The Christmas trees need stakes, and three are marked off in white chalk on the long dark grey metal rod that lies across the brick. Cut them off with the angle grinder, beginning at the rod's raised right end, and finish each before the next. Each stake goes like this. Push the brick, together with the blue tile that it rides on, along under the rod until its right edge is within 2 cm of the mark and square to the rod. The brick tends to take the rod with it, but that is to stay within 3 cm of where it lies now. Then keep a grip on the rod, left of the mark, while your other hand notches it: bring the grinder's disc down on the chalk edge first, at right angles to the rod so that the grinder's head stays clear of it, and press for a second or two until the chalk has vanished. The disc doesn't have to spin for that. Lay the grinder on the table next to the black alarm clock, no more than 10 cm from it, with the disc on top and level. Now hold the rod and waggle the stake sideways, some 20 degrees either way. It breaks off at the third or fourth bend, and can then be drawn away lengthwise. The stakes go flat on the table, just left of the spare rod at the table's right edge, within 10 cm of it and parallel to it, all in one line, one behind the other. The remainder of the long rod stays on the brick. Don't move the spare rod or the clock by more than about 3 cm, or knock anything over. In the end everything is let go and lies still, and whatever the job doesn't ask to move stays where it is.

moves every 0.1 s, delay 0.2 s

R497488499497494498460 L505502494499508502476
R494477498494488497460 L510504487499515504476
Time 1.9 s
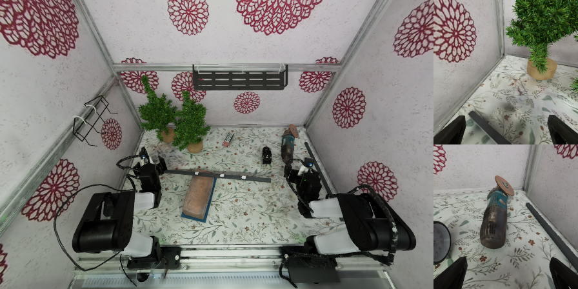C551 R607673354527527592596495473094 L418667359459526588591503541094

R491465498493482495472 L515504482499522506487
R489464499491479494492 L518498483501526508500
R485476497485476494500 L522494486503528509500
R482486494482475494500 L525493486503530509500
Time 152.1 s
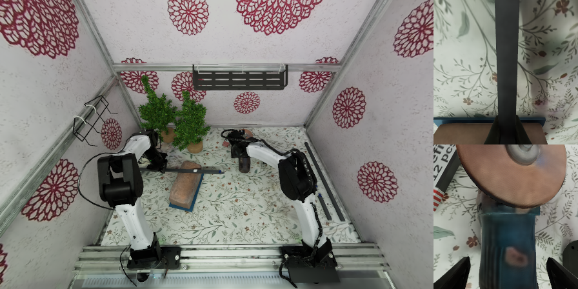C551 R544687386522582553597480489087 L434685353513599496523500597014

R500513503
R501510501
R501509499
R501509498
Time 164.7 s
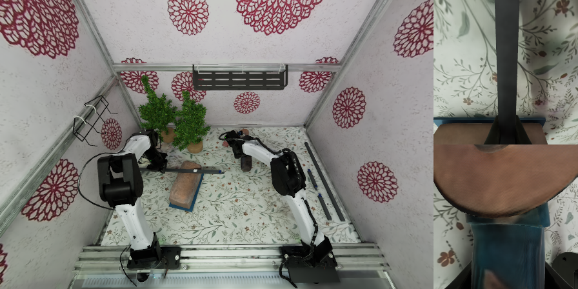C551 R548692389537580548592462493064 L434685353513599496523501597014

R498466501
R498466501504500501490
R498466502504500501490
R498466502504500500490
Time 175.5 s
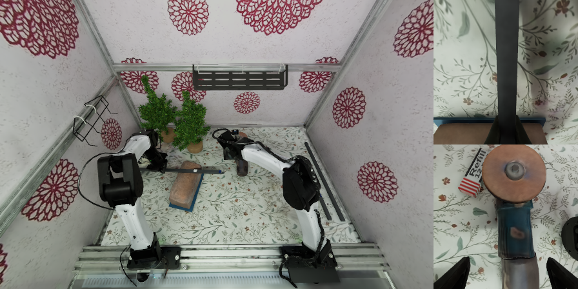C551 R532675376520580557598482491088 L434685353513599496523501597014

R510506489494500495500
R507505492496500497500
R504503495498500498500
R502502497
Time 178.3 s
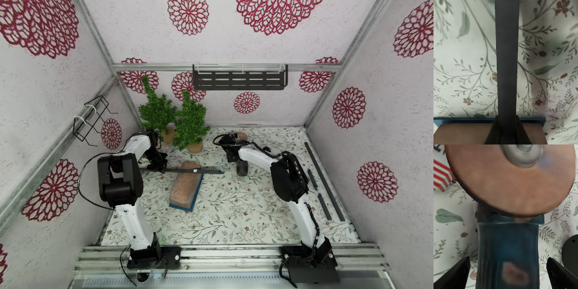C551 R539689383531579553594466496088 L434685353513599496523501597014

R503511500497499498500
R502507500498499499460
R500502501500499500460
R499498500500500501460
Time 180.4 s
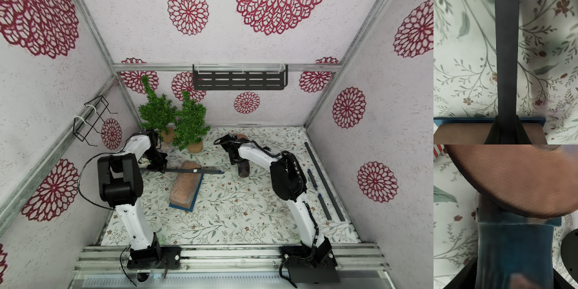C551 R540692379532585543593463504067 L434685353513599496523501597014

R497449517514502502490
R496451518515502502490
R495455519515502503490
R496459518515502503490
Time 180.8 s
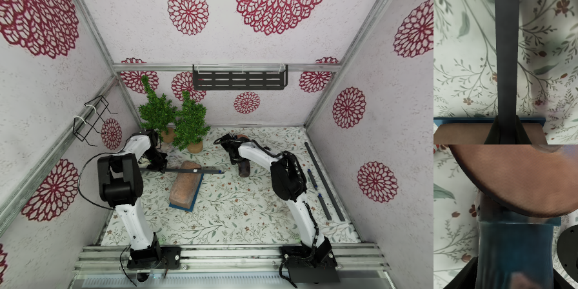C551 R541690378533585541592462505066 L434685353513599496523501597014

R499464515513502502490
R500470513511502501490
R499480511509502501490
R498492508506501501490
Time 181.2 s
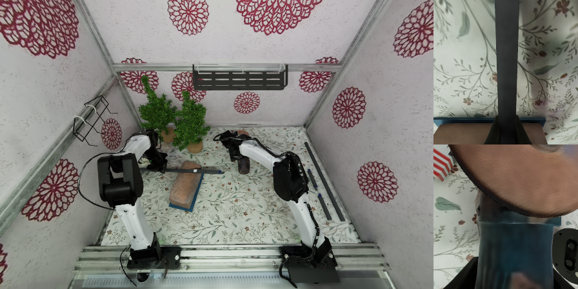C551 R540683380532583547593463502066 L434685353513599496523501597014

R498502504
R499507500
R500508498
R500509498
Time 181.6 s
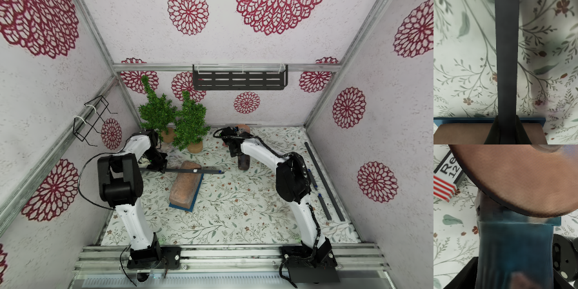C551 R540677383532579553593464497066 L434685353513599496523501597014

R500508498
R500508498
R501508498
R501508497
R500506498
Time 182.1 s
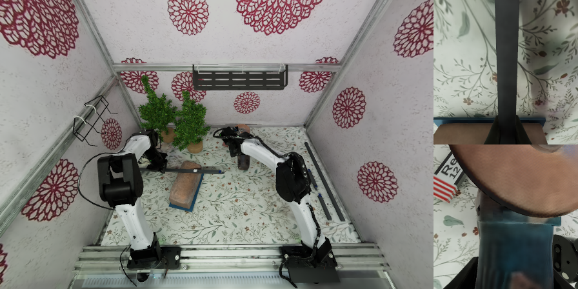C551 R540678384531579553593464497066 L434685353513599496523501597014

R499504498
R499502500
R499502500
R499502500
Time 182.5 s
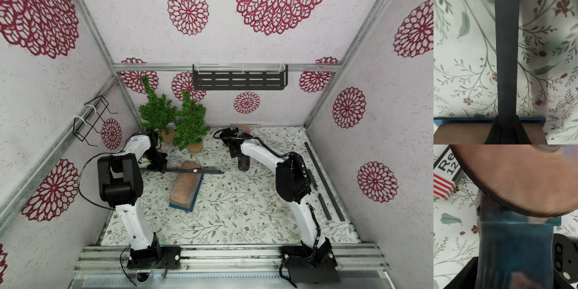C551 R540679383532579552593464498066 L434685353513599496523501597014

R499502500
R499502500
R499502500
R499502499
R499502499
R499502500
R499502500
R493482496499501509490
R487462493500502519490
R482442490501503527490
R480422489503504533490
R478405490506506537490
R476400491508506539490
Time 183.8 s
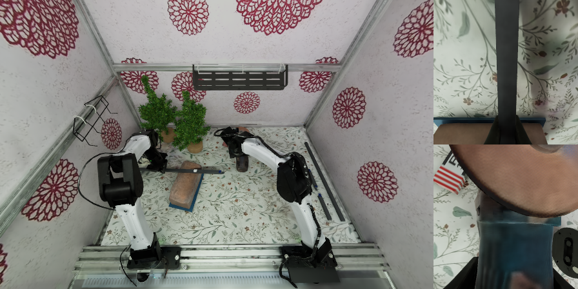C551 R537677380523585548597475498066 L434685353513599496523501597014

R471409487508506540490
R466424482505505540490
R456443476502503540490
R447456473501501540490
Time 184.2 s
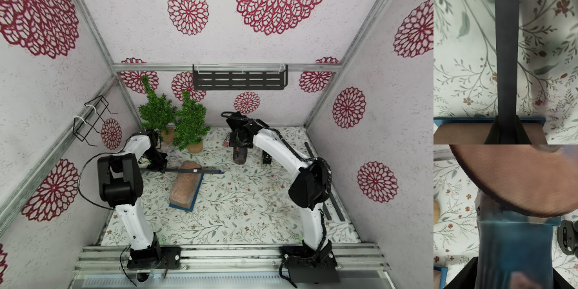C551 R533653378501585553599506489066 L434685353513599496523501597014

R437468469502500541490
R425473466504499543490
R416473466506498546490
R412467470508498549490
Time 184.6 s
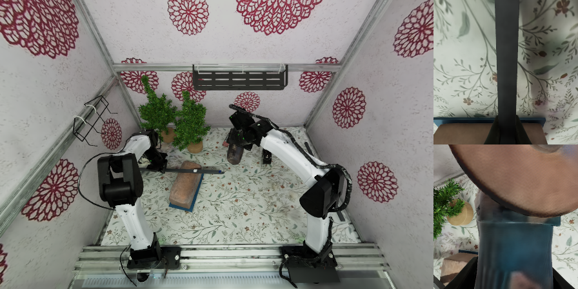C551 R525646369485583554593531479066 L434685353513599496523501597014

R412460474510499549490
R414452477511500549490
R415446478512499541490
R416443477512498534490
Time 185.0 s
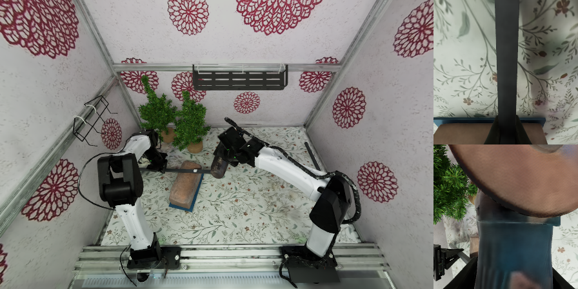C551 R507652356467578554581552473066 L434685353513599496523501597014

R416443476512497527490
R415447476511497524490
R414457478510498521490
R416472476508499517490
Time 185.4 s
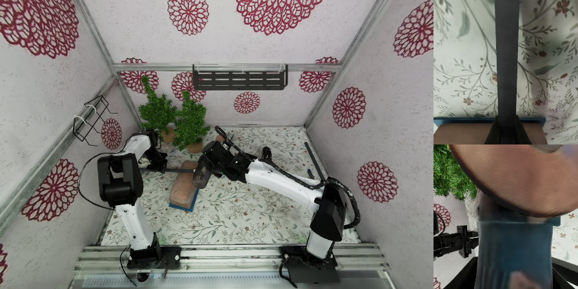C551 R489647344456570556571566475066 L434685353513599496523501597014

R426488478505499514490
R435499480504499511490
R447506485503499510490
R454507489503500510490
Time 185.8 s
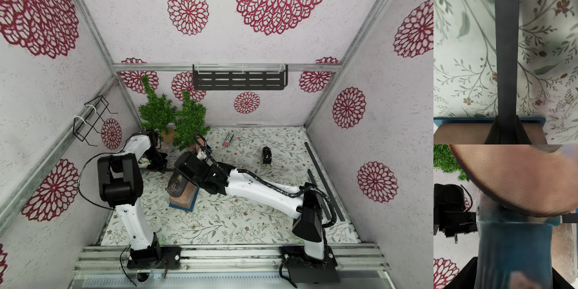C551 R467644333450563559566572479066 L434685353513599496523501597014

R461499496504500511490
R466490501505501512490
R471478506506501514490
R475470507507500514490
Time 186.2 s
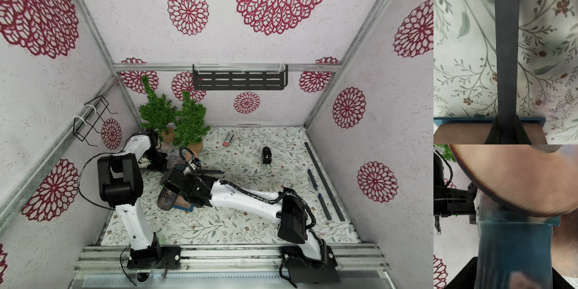C551 R459655326451567557569569478066 L434685353513599496523501597014

R477467509507500514490
R477467508507499514490
R477469507506499514490
R477471506506498513490
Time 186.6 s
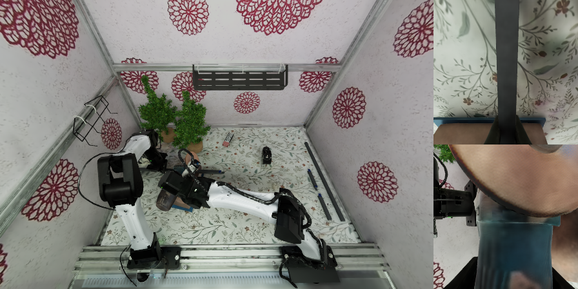C551 R458656327453566558568569477066 L434685353513599496523501597014

R478473506506498513490
R481478506505498512490
R484484505504498509490
R488489503503499507490
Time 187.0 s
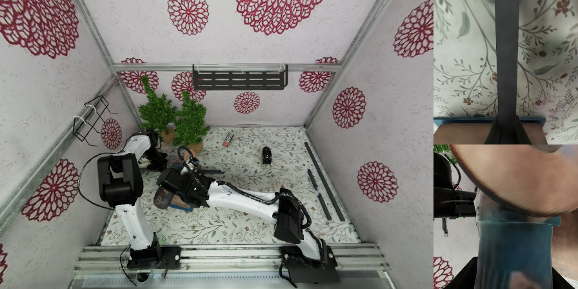C551 R456652328450563560565573478066 L434685353513599496523501597014

R490492501502499506490
R493492501502499505490
R494492502501499505490
R494492501501499505490
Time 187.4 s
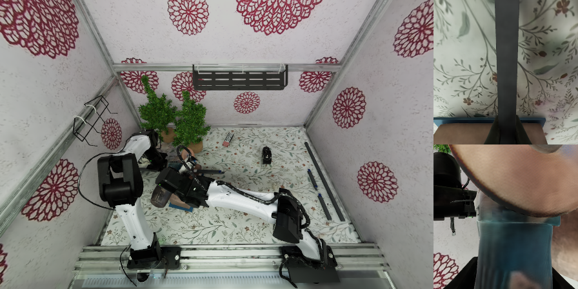C551 R454651328447560560563575480066 L434685353513599496523501597014

R494492501501500505490
R493492500501499505490
R494492501501500505490
R494492501501500505490
R494492501501500505490
R494493501501500505490
R494492501501500505490
R495495498503500509490
R496498495504501514490
R498501492506502518490
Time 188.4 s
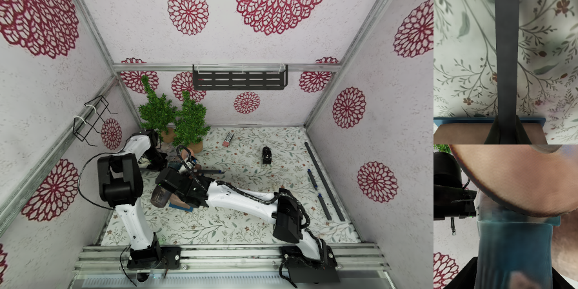C551 R453651328447559560562576481066 L434685353513599496523501597014

R502492488506502520490
R500474490507502521490
R501474492501502520490
R501482493500502515490
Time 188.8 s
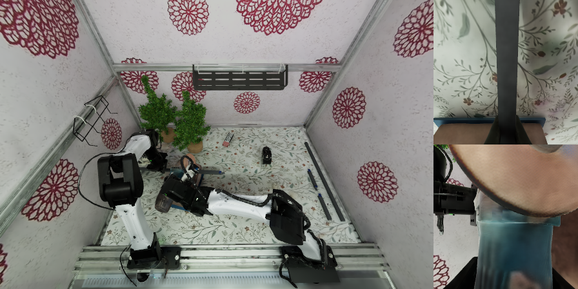C551 R454661327444553564559580486066 L434685354512599497523501597014

R502488492499501512490
R502488492498500510490
R502489492497499508490
R502490492496499507490
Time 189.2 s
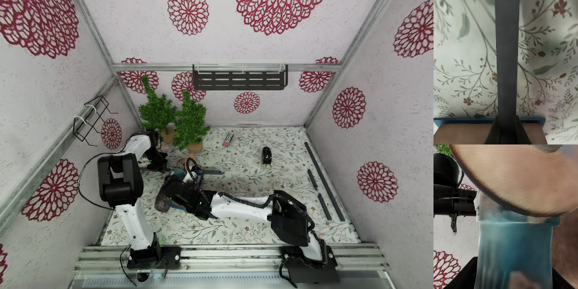C551 R454660327441545567551585487066 L434685354512599497523501597014

R502490492496499506490
R502490492496499506490
R502490492496499506490
R501491492496499505490
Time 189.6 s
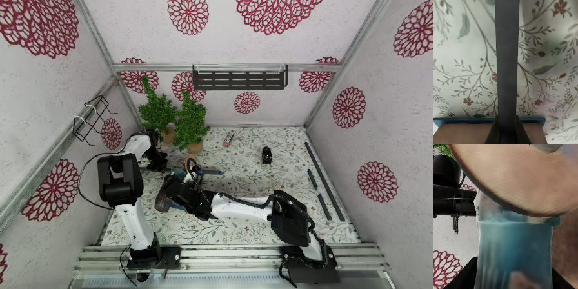C551 R454659327441544567550586488066 L434685354512599497523501597014

R501493493497499504490
R499496494498499502490
R498499495
R498500497
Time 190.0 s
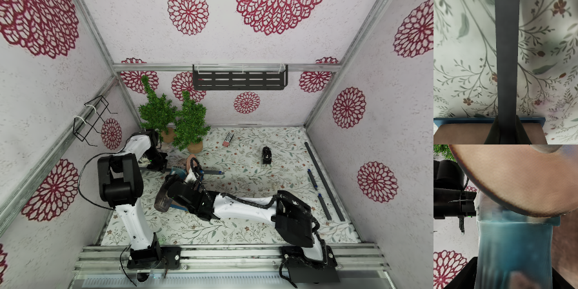C551 R455657326439543567546588484066 L434685354512599497523500597014

R498500498
R498500498
R498500498
R498500498
R498500498
R495488500
R491475502
R492469510
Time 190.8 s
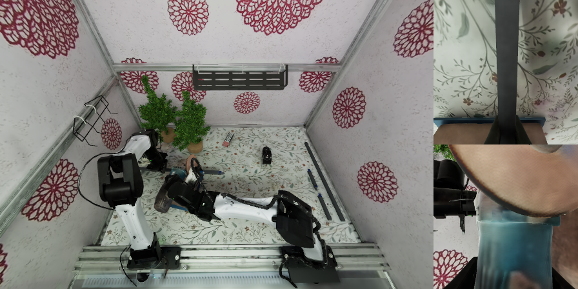C551 R455657326439544566546588484066 L434685354512599497523500597014

R493463519502500503490
R494466522504501505490
R495473520505502504490
R498480521506503503490
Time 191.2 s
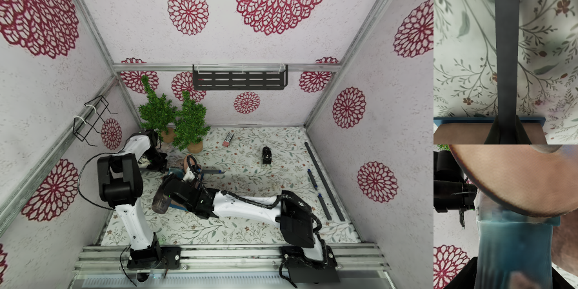C551 R453653324438549561549585482066 L434685353513599497522500597014

R499482521506504503490
R498481520506504504490
R497479520507504505490
R496480518507503505490
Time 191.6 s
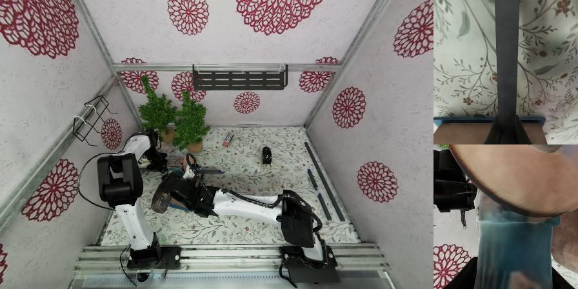C551 R453653324438550560550585482066 L434685353513599497522500597014

R496484515506503504490
R496491510505503504490
R495497505503502503490
R494501501502501503490
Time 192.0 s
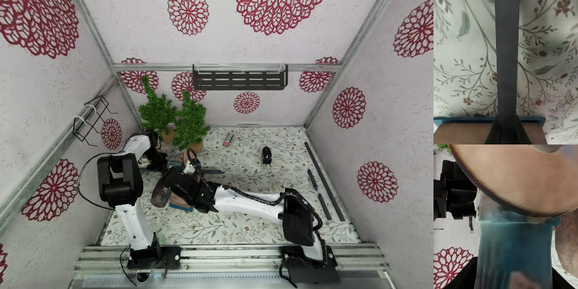C551 R454648328438546563548586484066 L434685353513599497522500597014

R493501500501500503490
R494500500501500504490
R494496500501500504490
R495492500501500505490
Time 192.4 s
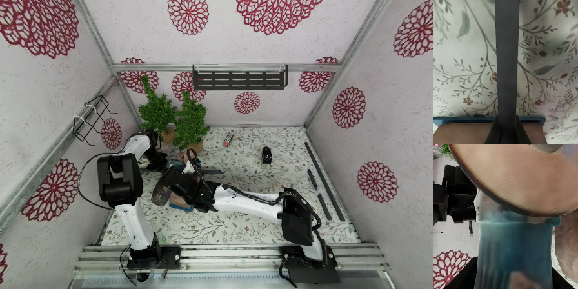C551 R454649329440546565549586484066 L434685353513599497522500597014

R495490501501500506490
R496489502501500506490
R496489501501500506490
R495489500501500506490
R507482508501499501490
R518475515501499497490
R518474513501498496490
R525467518501498494490
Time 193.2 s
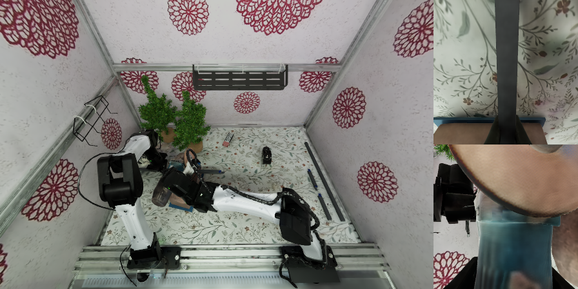C551 R454651330441548564551584484066 L434685353513599497522500597014

R529458520501497494490
R533453520502495494490
R537451519502494495490
R533451514502495497490
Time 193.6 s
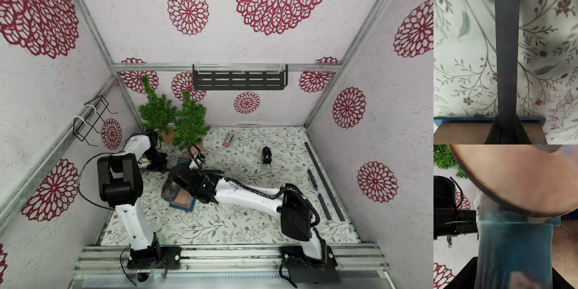C551 R462654336449558563562576481066 L434685353513599496522501597014

R534455513502495497490
R534459513502494496490
R534464512502493496490
R537468514501493494490
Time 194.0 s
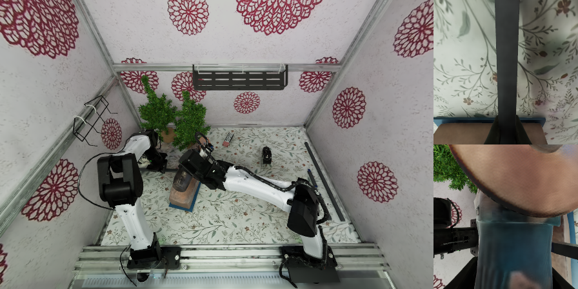C551 R473650344455563563570569481066 L434685353513599496522501597014

R540470516501494493490
R533471511501494495490
R533471511501494494490
R533470510501493494490
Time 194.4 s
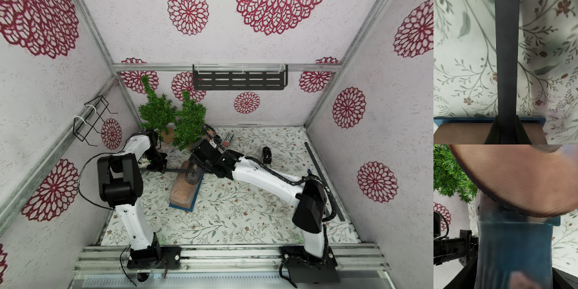C551 R484649352461569561577561481066 L434685353513599496522501597014

R527468506501493496490
R530469508501494495490
R534470510501494494490
R530471507500494495490
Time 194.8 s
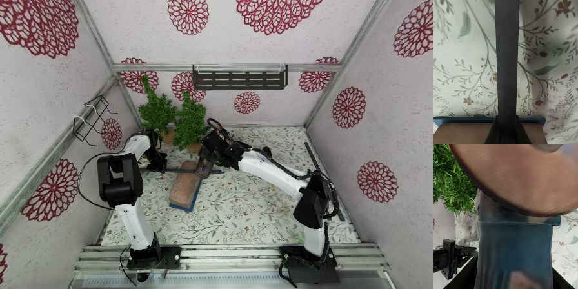C551 R494649358467574559584551482066 L434685353513599496522501597014

R534474510500495494490
R536477511500495492490
R530481507499494494490
R532485508498495492490
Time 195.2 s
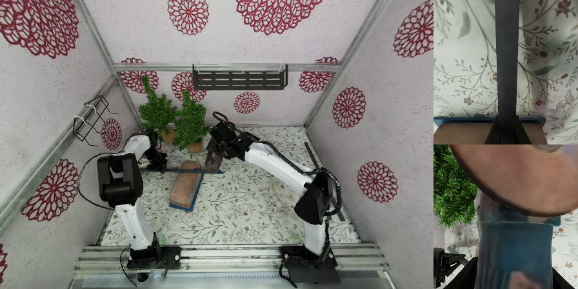C551 R504646364473576559588544484066 L434685353513599496522501597014

R534489509497494491490
R528492506497495492490
R530499510496495490490
R533506512495495488490
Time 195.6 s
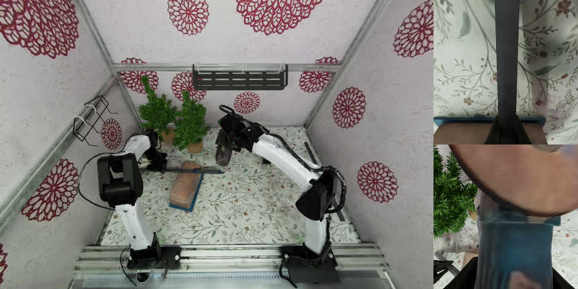C551 R515642370479578559592536486066 L434685353513599496522501597014

R526510508494495489490
R527521511494496487490
R529530511493496485490
R530539512492496483490
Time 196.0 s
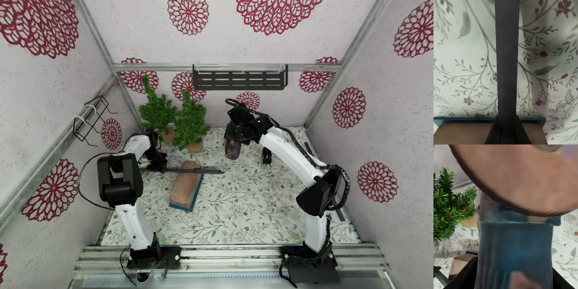C551 R524638375484578560595528488066 L434685353513599496522501597014

R531544513492497482490
R530549512493498481490
R528553510494498481490
R521546505494499485490
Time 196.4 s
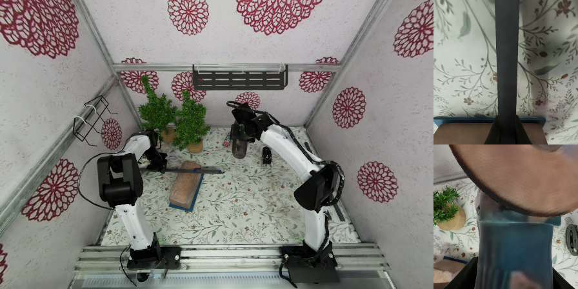C551 R532644380493582557598515491066 L434685353513599496522501597014

R517552504494499486490
R515556504494500486490
R514552503495500487490
R517556503495501486490
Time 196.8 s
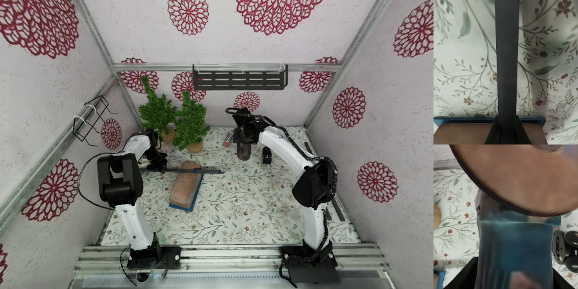C551 R537654383502583556600502494066 L434685353513599496522501597014

R519559503495501486490
R522561504495502485490
R521551502496502487490
R522553501496503485490
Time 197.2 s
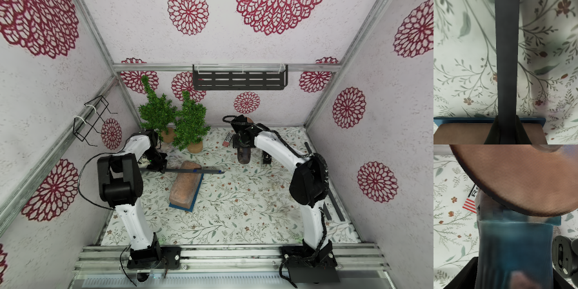C551 R539665385508583555600493496066 L434685353513599496522501597014

R523551498496503484490
R522543497496503485490
R520544495496503488490
R519542492495504490490
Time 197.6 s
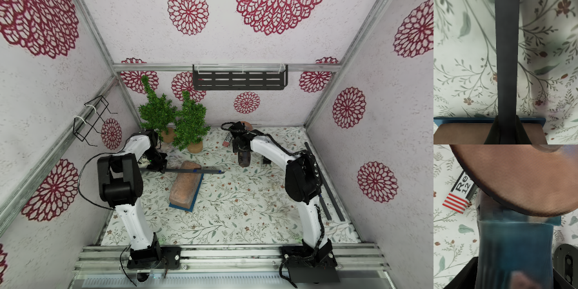C551 R541676388514583555599485498066 L434685353513599496522501597014

R518540490495504491490
R518538490495504492490
R518537489495504492490
R518534488495505492490
